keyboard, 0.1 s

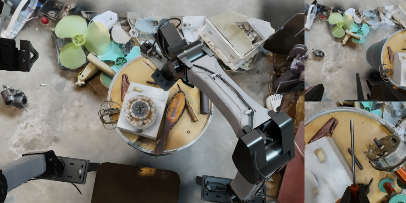R 34 713 277, -23 96 17, 68 3 73, 13. L -335 518 264, 7 89 45, 99 -2 -13, 92. Camera 822, 0 97 26, 100 0 0

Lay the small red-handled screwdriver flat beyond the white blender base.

R> a7 f2 w8 q4 x13
